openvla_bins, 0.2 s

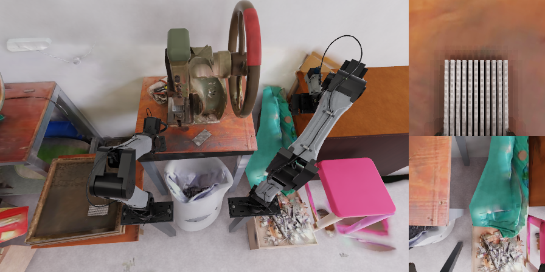R 353 -102 758, -3 3 100, 100 -4 3, 92. L -228 48 1009, -11 12 99, 98 -16 13, 46. Camera 919, 0 -50 -87

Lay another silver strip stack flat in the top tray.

128 128 128 128 128 128 255 109 136 103 128 119 113 97
